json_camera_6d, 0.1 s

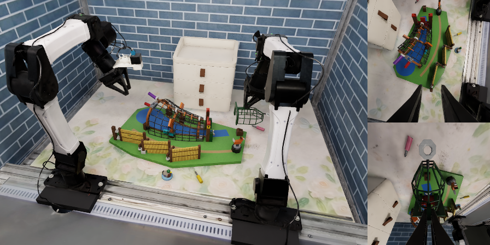R 239 -68 960, -25 75 61, -4 62 -78, 7. L -202 -118 889, 49 70 51, -4 61 -79, 37. Camera 704, 0 -79 -62
{"right": {"position": [0.239, -0.068, 0.960], "rotation": [0.967, 0.222, 0.123, -0.044, 0.621, -0.782], "gripper": 0.007}, "left": {"position": [-0.202, -0.118, 0.889], "rotation": [0.869, -0.369, -0.330, -0.042, 0.609, -0.792], "gripper": 0.037}}

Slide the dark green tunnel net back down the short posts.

{"right": {"position": [0.204, -0.078, 0.955], "rotation": [0.963, 0.253, 0.090, -0.082, 0.595, -0.800], "gripper": 0.000}, "left": {"position": [-0.202, -0.118, 0.889], "rotation": [0.869, -0.369, -0.330, -0.042, 0.609, -0.792], "gripper": 0.037}}
